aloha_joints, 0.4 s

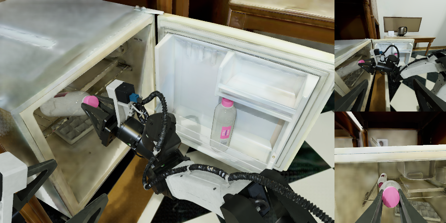R joints 46 95 56 59 -21 10, 296 225 370, 35 88 32, 93 -36 -3, 30. L joints -24 18 84 -68 1 0, 52 141 454, 91 -42 -4, -42 -91 0, 91. Camera -99 -4 744, 72 11 -69, 14 -99 0
[-0.418, 0.316, 1.460, -1.182, 0.012, -0.002, 0.97, 0.801, 1.661, 0.982, 1.032, -0.366, 0.170, 0.32]

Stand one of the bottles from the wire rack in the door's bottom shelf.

[-0.418, 0.316, 1.460, -1.182, 0.012, -0.002, 0.98, 0.800, 1.661, 1.000, 1.091, -0.348, 0.164, 0.26]
